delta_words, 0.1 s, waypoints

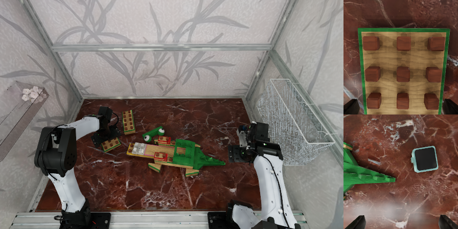R 289 704 361, 1 91 42, 100 0 -1, 79. L -356 841 522, -14 97 22, 83 0 55, 93. Camera 876, 0 77 64, 100 1 0

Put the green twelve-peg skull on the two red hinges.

R left 1 near 1 tipaway 0 close 1 L right 1 down 6 away 3 cw 2 close 40
